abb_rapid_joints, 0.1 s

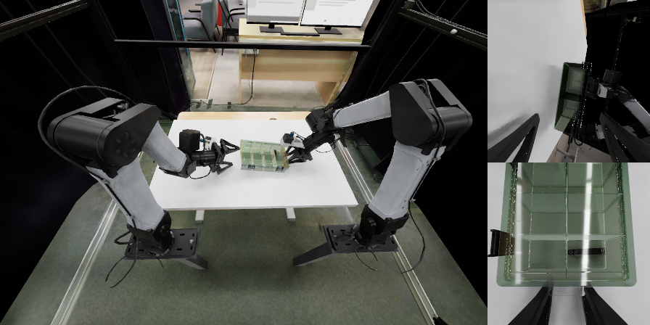R joints 12 113 64 -34 -38 -78, 325 -137 23, -3 62 -78, 100 3 -2, 40. L joints -15 102 25 44 47 -67, 303 99 65, 36 -86 -37, 16 -33 93, 88. Camera -109 81 571, 60 -4 -80, -3 -100 2
T_ROB_R: MoveAbsJ [11.7,112.9,63.6,-33.7,-37.9,-77.7], vmax, fine, tool0;
T_ROB_R: g_MoveTo 39.8;
T_ROB_L: MoveAbsJ [-15.4,101.5,24.9,44.4,47.1,-66.6], vmax, fine, tool0;
T_ROB_L: g_MoveTo 87.7;

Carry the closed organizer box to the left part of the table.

T_ROB_R: MoveAbsJ [11.7,113.2,63.6,-33.1,-38.6,-78.4], vmax, fine, tool0;
T_ROB_R: g_MoveTo 0.0;
T_ROB_L: MoveAbsJ [-16.1,103.7,25.8,47.7,47.4,-68.5], vmax, fine, tool0;
T_ROB_L: g_MoveTo 88.2;
